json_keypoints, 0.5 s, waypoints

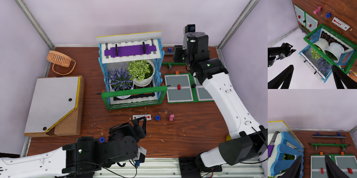R 475 -205 298, 82 5 -57, 3 -100 -3, 49. L 149 7 282, 67 -49 -56, -6 72 -69, 83. Camera 9 11 875, 42 0 -91, -2 -100 -1
{"right": {"points": [376.5, -210.4, 367.1, 473.5, -170.3, 299.5, 476.0, -239.5, 297.4]}, "left": {"points": [68.8, 65.7, 349.7, 145.8, 44.3, 246.4, 152.1, -29.9, 318.1]}}

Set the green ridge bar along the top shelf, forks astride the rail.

{"right": {"points": [469.9, -222.5, 208.6, 528.6, -185.8, 104.4, 529.0, -256.0, 103.6]}, "left": {"points": [68.8, 65.8, 349.6, 145.9, 44.7, 246.0, 152.2, -30.0, 318.4]}}
